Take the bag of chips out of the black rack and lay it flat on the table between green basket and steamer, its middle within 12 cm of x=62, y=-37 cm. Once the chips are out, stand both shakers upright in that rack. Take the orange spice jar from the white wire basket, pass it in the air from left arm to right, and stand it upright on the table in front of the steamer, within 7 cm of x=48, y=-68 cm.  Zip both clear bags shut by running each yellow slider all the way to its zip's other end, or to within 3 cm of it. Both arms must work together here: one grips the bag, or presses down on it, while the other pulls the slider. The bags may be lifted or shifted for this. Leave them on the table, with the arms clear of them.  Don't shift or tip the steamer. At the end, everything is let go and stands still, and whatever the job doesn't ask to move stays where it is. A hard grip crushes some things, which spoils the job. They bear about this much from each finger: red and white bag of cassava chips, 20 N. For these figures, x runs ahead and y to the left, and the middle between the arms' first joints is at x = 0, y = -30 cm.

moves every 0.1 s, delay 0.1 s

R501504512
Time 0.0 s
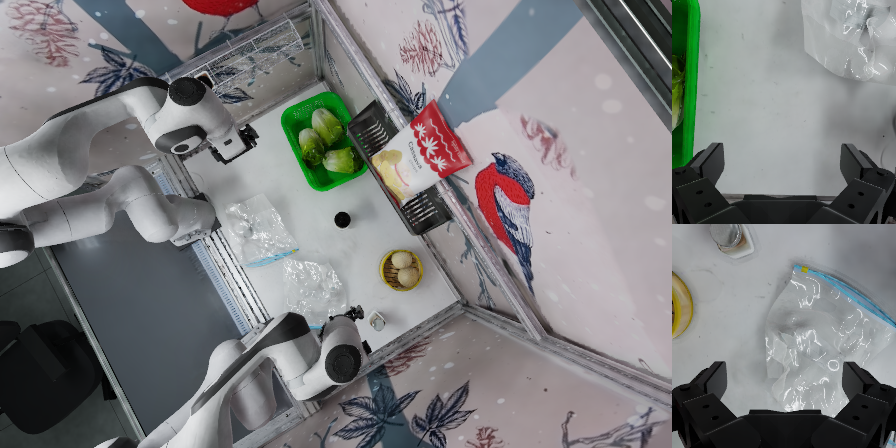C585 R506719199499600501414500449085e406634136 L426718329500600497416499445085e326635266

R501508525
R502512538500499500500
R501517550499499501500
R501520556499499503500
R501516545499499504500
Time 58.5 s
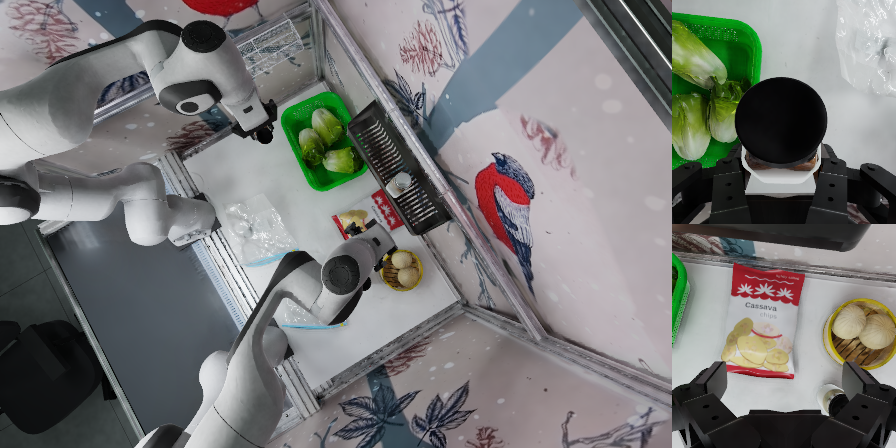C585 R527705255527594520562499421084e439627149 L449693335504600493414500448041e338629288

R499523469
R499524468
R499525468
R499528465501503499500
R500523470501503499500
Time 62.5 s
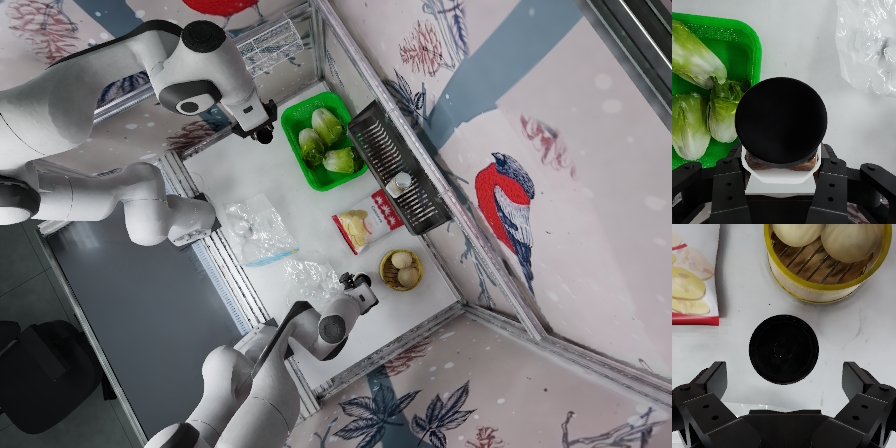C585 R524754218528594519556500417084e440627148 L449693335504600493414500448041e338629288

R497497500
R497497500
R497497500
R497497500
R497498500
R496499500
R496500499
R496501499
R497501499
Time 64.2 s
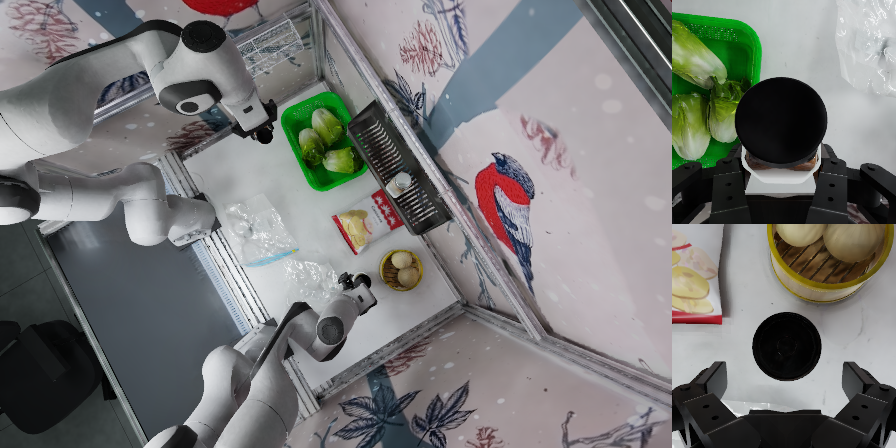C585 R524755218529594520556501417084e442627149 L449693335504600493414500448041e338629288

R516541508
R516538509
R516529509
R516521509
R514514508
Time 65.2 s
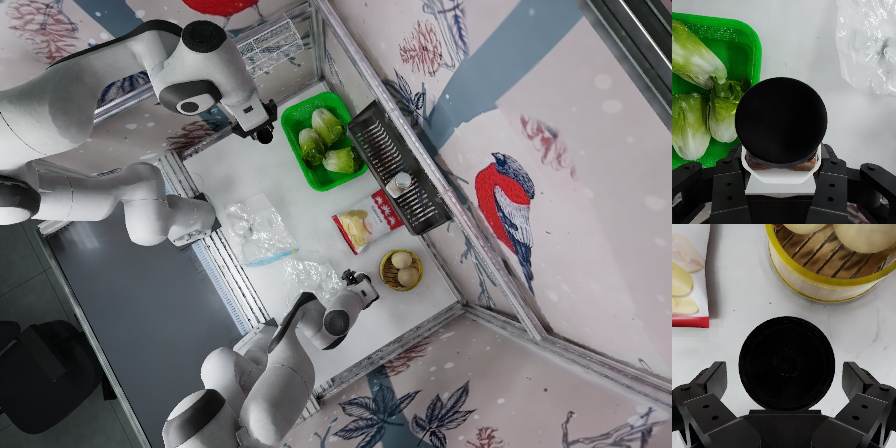C585 R526766220527594520557501418084e451628162 L449693335504600493414500448041e338629288

R508506503499502499460
R506506503499501499460
R504504501499501499460
R501502501500501500460
R498501499500501500460
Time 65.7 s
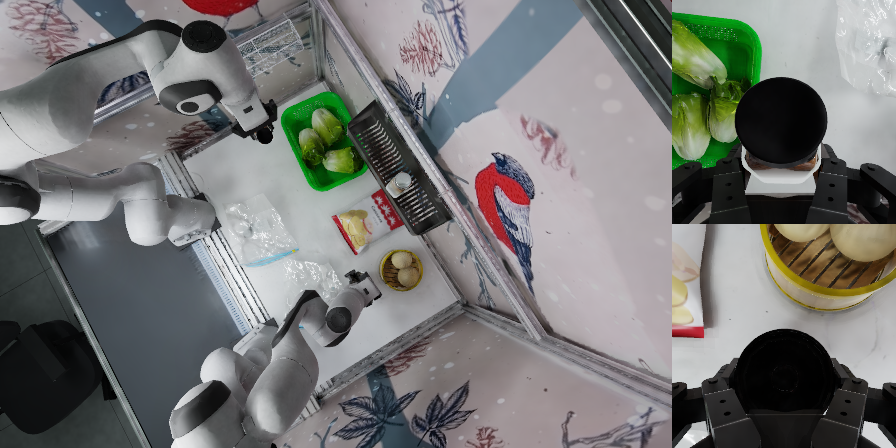C585 R529768221529594519556500417059e453629165 L449693335504600493414500448041e338629288

R497501498500501501460
R497501498500501501460
R497501498
R497501498
R497501498
R497501498
R497487498
R497474498
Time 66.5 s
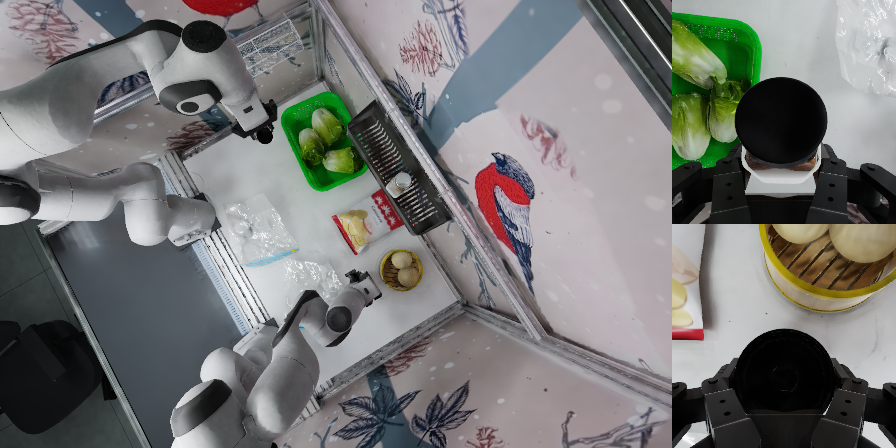C585 R529768221529594519556500417059e452629163 L449693335504600493414500448041e338629288

R497450498
R499427500
R503429502503499497490
R506418507504499496490
R506415510503499496490
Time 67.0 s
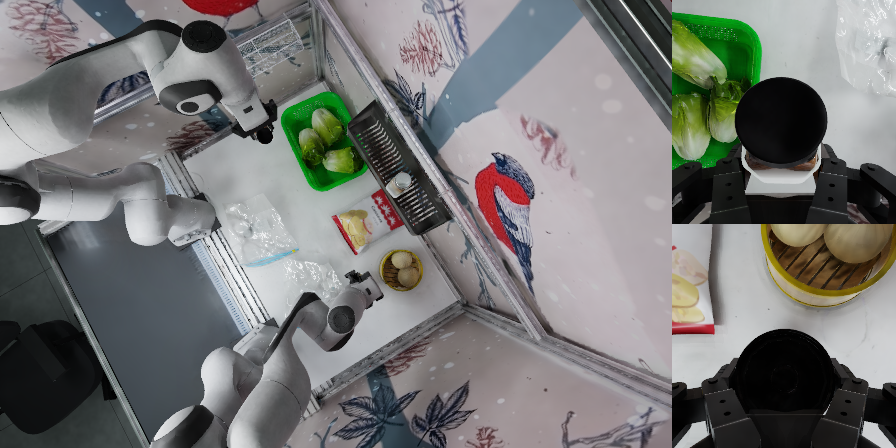C585 R528754221526595517554500416059e445627152 L449693335504600493414500448041e338629288

R508412517502499496490
R508429516502499496490
R509427521502499496490
R508427525502500497490
R508419531
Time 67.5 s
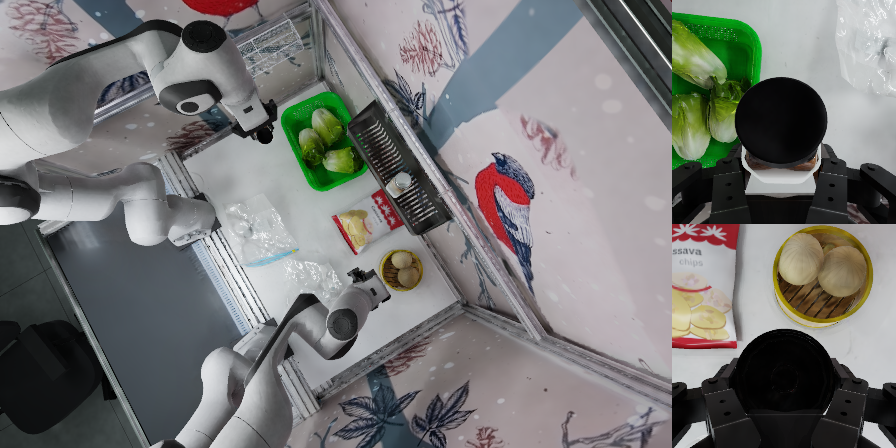C585 R530732225528595516555498416059e436628141 L449693335504600493414500448041e338629288

R506433527503500499490
R505429530503500499490
R505426530503500499490
R505418532503500500490
R503432527504500500490
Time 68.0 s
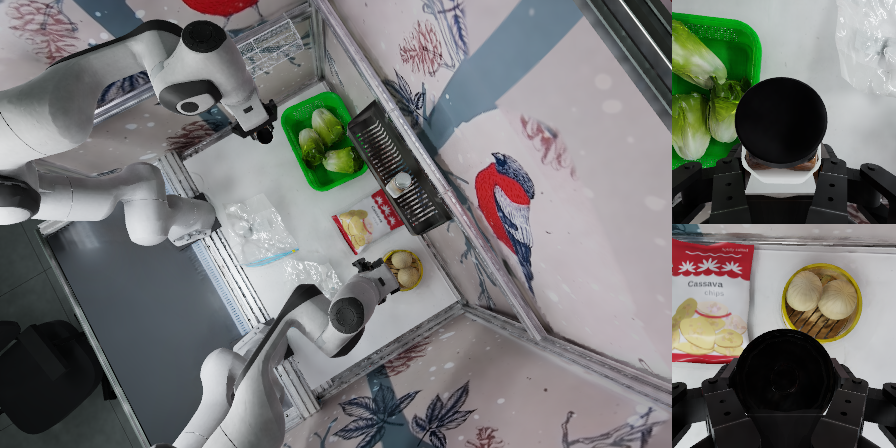C585 R533711234529595515553497416059e435628141 L449693335504600493414500448041e338629288

R504429529504500500490
R505428530
R507421534
R507436529
R508432532
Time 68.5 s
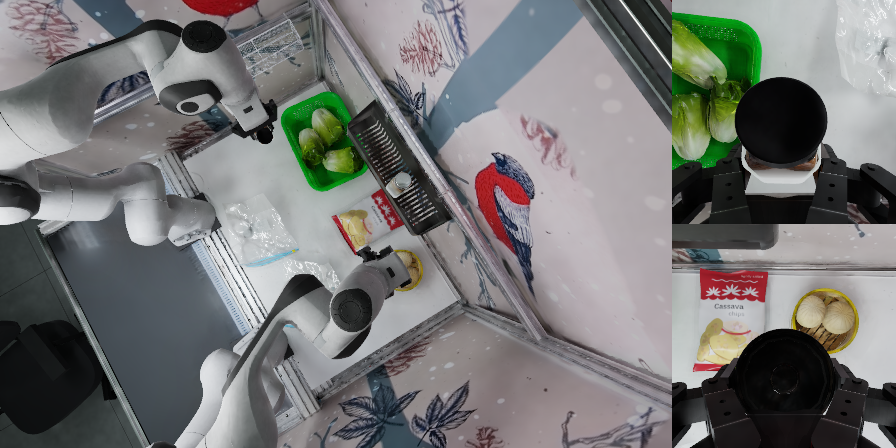C585 R534689242529594516553499415059e436627143 L449693335504600493414500448041e338629288

R508430533502500500490
R511427537
R514423541
R522437543502497500490
R529453544502495500490
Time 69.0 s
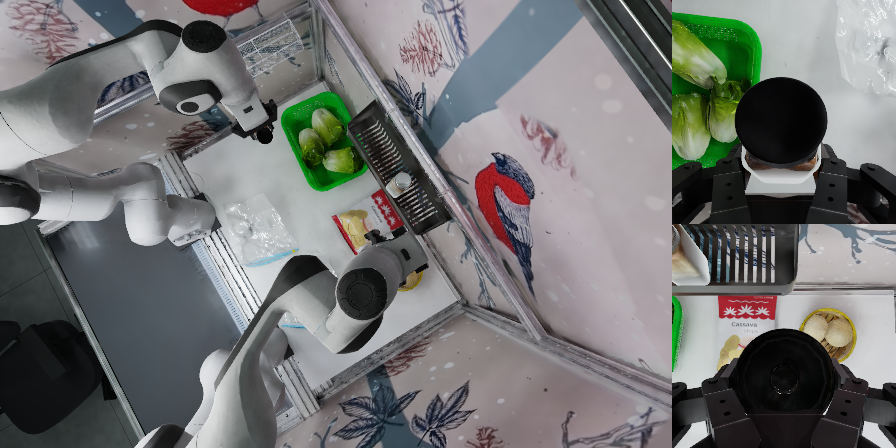C585 R538669253530594516551499414059e441627153 L449693335504600493414500448041e338629288

R529468538502494500490
R533481535501493500490
R536487532501492500490
R537488530502491500490
R531486524502491500490
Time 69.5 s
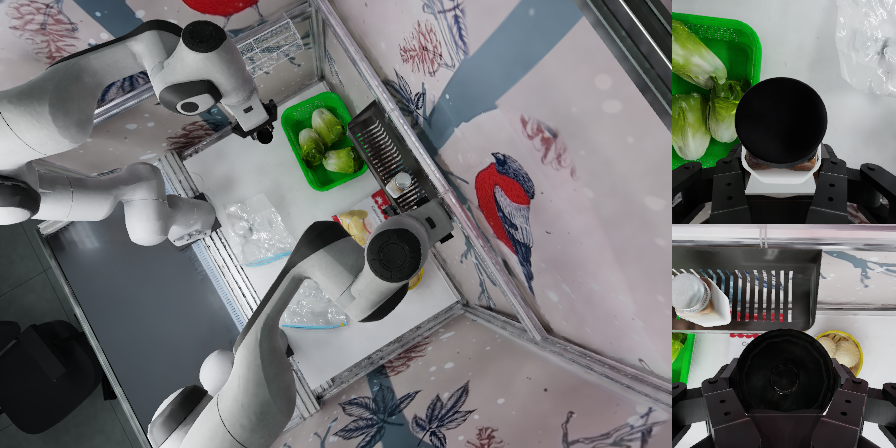C585 R548668266528594516554498416059e449629168 L449693335504600493414500448041e338629288

R529484521502492500490
R525482518503492499490
R522480517503492499490
R519480514503493499490
R517480512503493500490
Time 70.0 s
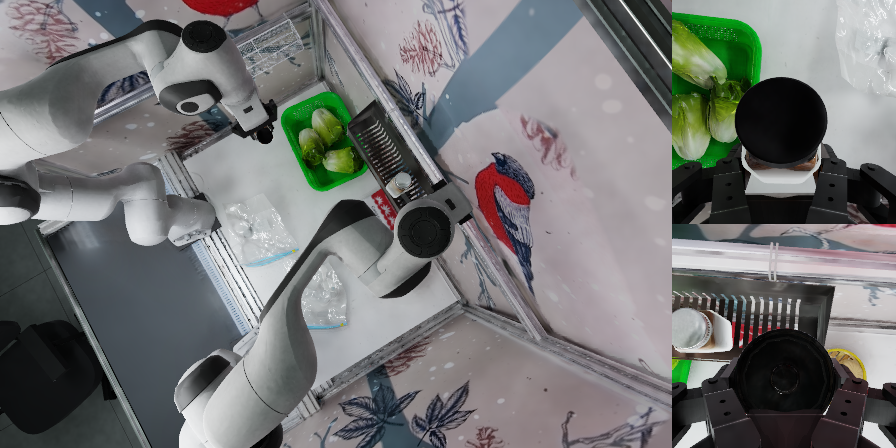C585 R557671273528595517558498419059e456632178 L449693335504600493414500448041e338629288

R514479509503494500490
R513479508503494499490
R512479507503494499490
R511479507504494499490
R510479506504494500490
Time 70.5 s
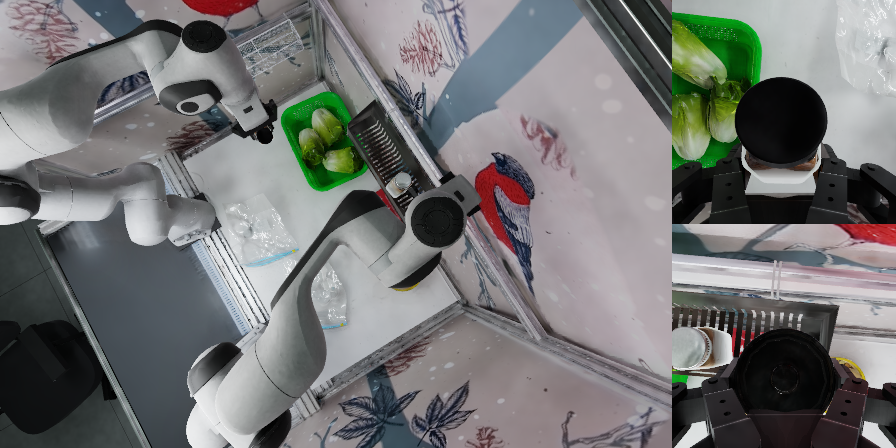C585 R561672276527595517560498420059e459635182 L449693335504600493414500448041e338629288

R509478505504495500490
R507478503503495499490
R505477502503495499490
R503477501503495499490
R502477500503495499490
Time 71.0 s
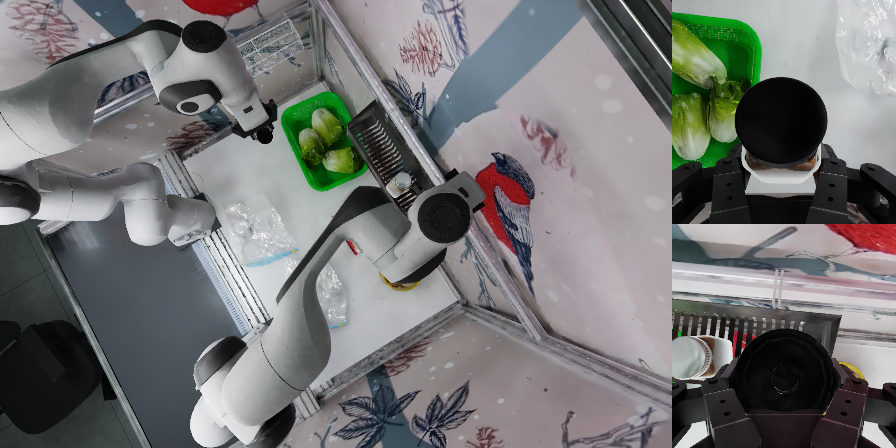C585 R562673277527595517560498420059e461636184 L449693335504600493414500448041e338629288

R502477499504495499490
R502479499503496499490
R501486498502497500490
R499493498
hold
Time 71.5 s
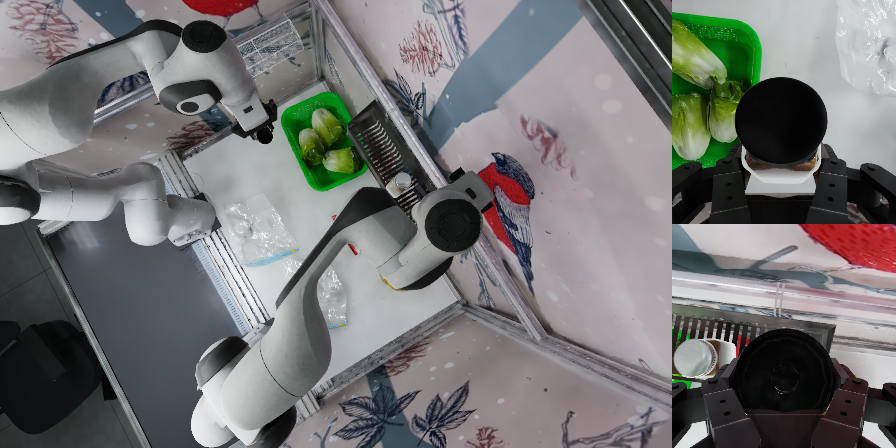C585 R563666277527594521563500423059e461636184 L449693335504600493414500448041e338629288

R498503501
R498504501
R498503501
R499503501
R500503500
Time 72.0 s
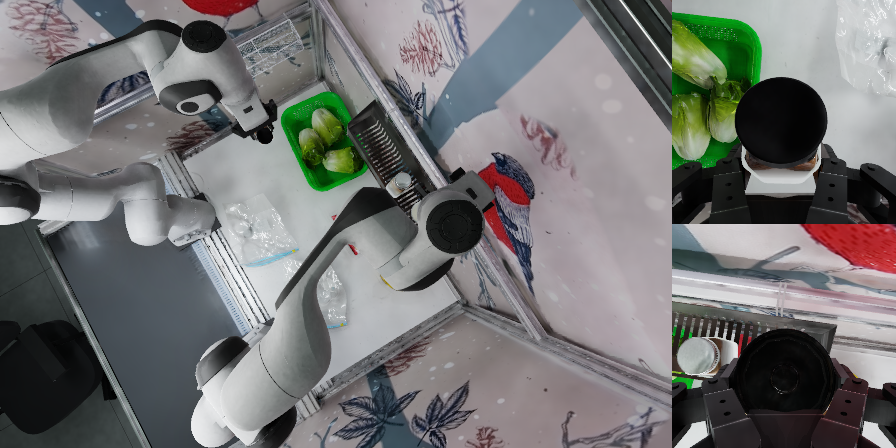C585 R563666277526594521564500423059e461636184 L449693335504600493414500448041e338629288

R500502499
hold
hold
hold
hold
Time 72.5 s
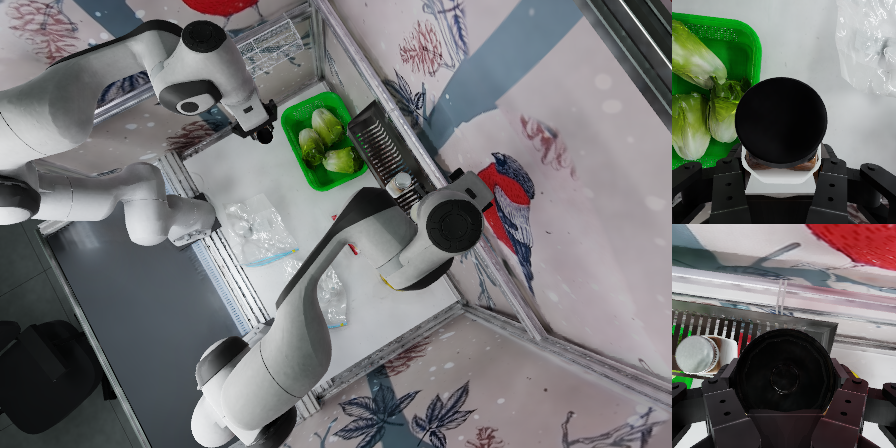C585 R563667277526594521564500423059e461636184 L449693335504600493414500448041e338629288

hold
R500509501
R500520502
R499532502
R497540500
R495541499
R493538497
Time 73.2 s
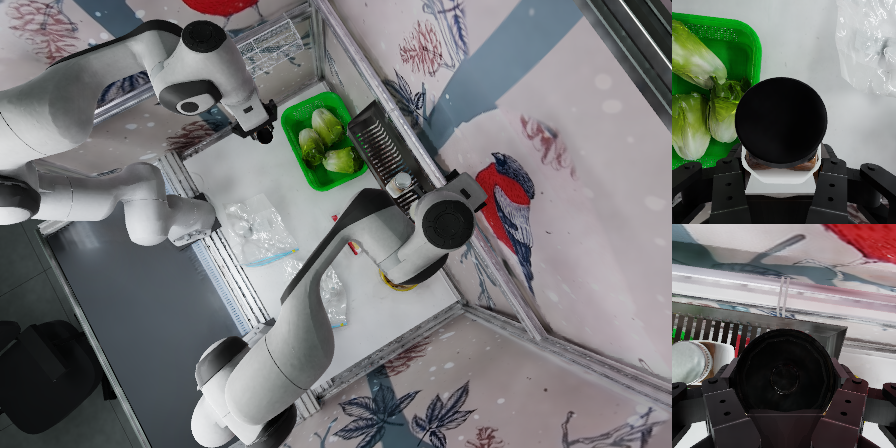C585 R564678279526594522564500423059e461636184 L449693335504600493414500448041e338629288

R493529496
R493521495
R493513495
R494508495
R495503495500501499523
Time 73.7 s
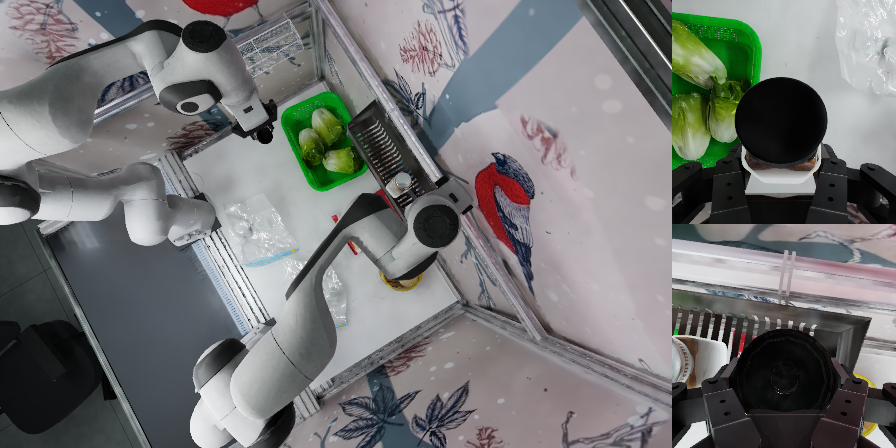C585 R563688279525594522564501424059e460635183 L449693335504600493414500448041e338629288

R495501495500502499523
R495501496499502499523
R496501496499502499519
R496503496499501500506
R496504495
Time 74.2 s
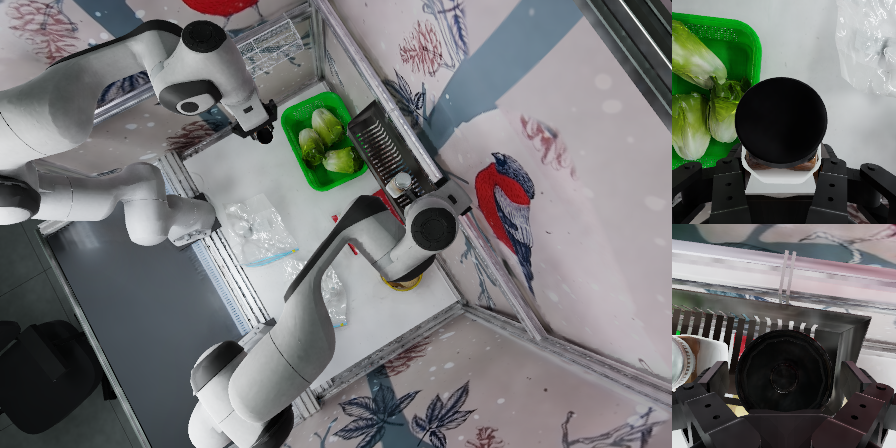C585 R563687279526594523564501423082e460635182 L449693335504600493414500448041e338629288

R496505496
R497503497
R499501498
hold
hold
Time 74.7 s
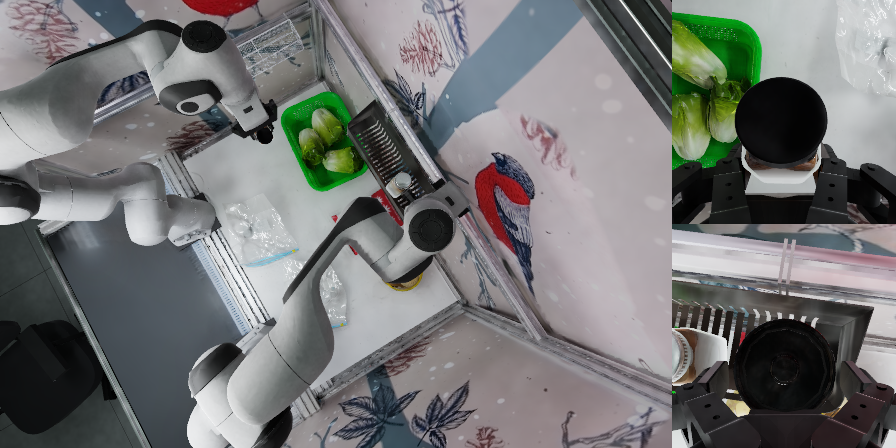C585 R562688278526594522564501423082e459634181 L449693335504600493414500448041e338629288

hold
R497487498
R494475497
R489462494
R486453492
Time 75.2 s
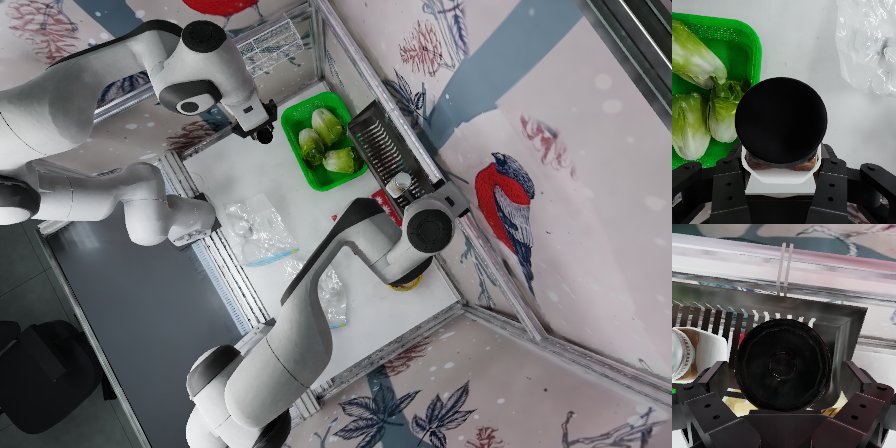C585 R561684277527594522564500423082e458634180 L449693335504600493414500448041e338629288

R489462493
R483473487
R478485481
R470496474498501501500
R463502468
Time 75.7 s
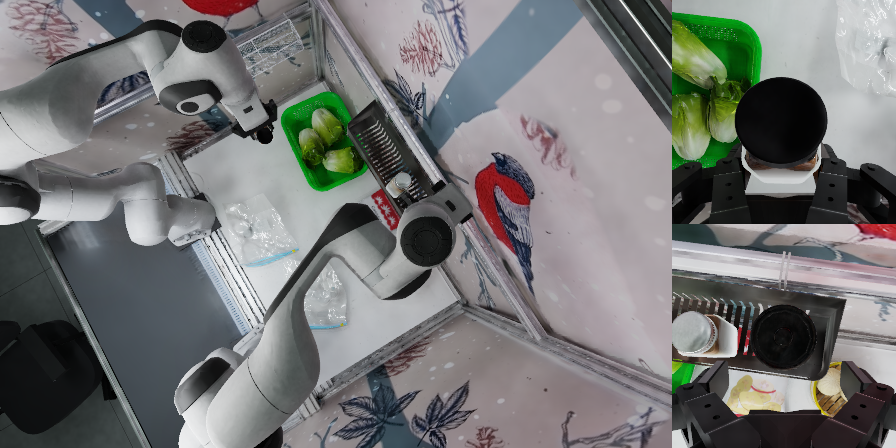C585 R556672272528593522563500423082e454631174 L449693335504600493414500448041e338629288

R464505470499501502500
R465507472500505505500
R467509475501509506500
R471511479502513508500
R473513482502515510500
